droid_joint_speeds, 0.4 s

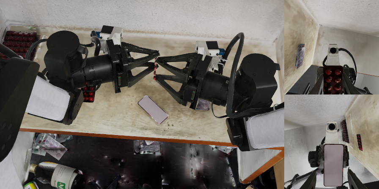R joints 13 104 29 67 -57 94, 327 -7 130, 32 94 -7, -20 -1 -98, 50. L joints -10 109 34 66 59 -94, 355 15 121, 34 -94 -8, 20 -1 98, 30. Camera 1 3 700, 43 4 -90, 8 -100 -1

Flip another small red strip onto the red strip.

[-0.18, -0.55, 0.29, -1.85, -0.01, -1.12, 0.46, 0.19, -0.46, 0.27, -1.83, 0.04, 1.21, 1.00]
